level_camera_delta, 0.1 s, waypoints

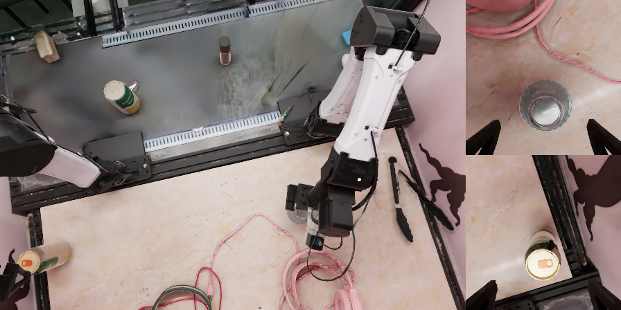R -495 571 -169, -2 97 -22, -99 0 12, 93. L 199 697 -36, -7 94 -34, -98 0 21, 93. Camera 761, 0 99 16, 100 0 0

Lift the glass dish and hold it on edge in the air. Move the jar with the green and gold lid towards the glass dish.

R502512512506500498500 L500504505502500500500
